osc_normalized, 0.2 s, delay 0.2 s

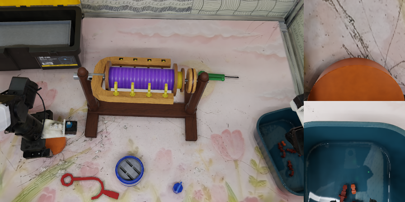R 257 -449 83, 41 9 -91, 28 -96 3, 30. L 259 249 17, 0 -20 -98, -100 -6 2, 78. Camera -3 -11 843, 43 -4 -90, -1 -100 4

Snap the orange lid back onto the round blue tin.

[0.106, 0.088, 0.001, -0.058, 0.034, 0.134, 0.31, -0.049, -0.066, 0.159, 0.000, -0.016, 0.040, 0.16]
